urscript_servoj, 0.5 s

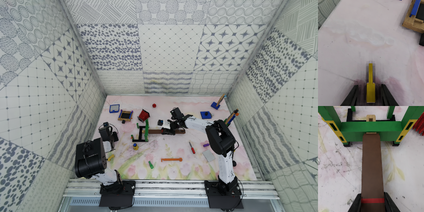R joints 32 122 81 -23 -35 -49, 351 39 45, -1 69 -73, 100 1 0, 30. L joints 20 91 25 22 -1 0, 332 425 16, 66 25 -71, 35 -94 -1, 34. Camera -95 65 906, 62 1 -78, 1 -100 0
servoj([0.5637, 2.1240, 1.4176, -0.3989, -0.6152, -0.8618]) # right
rq_move(168) # right
servoj([0.3427, 1.5834, 0.4337, 0.3868, -0.0242, 0.0050]) # left
rq_move(155) # left

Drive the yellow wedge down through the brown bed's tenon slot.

rq_move(255) # right
servoj([0.3422, 1.5826, 0.4394, 0.3753, -0.0232, 0.0019]) # left
rq_move(255) # left
